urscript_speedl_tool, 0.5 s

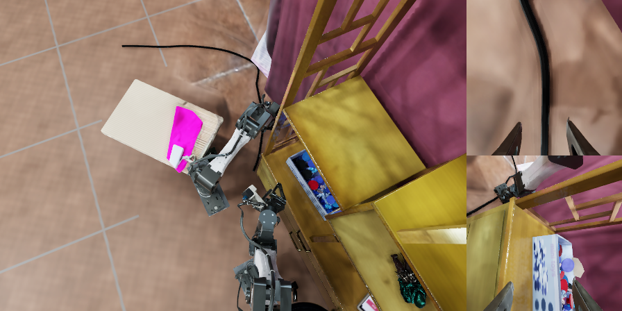R 156 1047 187, 30 33 89, 41 -89 20, 57. L 172 1457 629, 5 95 32, 99 0 -15, 44. Camera 1526, 0 96 29, 100 0 0

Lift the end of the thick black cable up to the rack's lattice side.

speedl(in_tool([0.000, 0.000, -0.001, 0.00, 0.00, 0.00]), a=5) # right
rq_move(100) # right
speedl(in_tool([0.002, 0.001, -0.001, 0.00, 0.00, 0.01]), a=5) # left
rq_move(132) # left
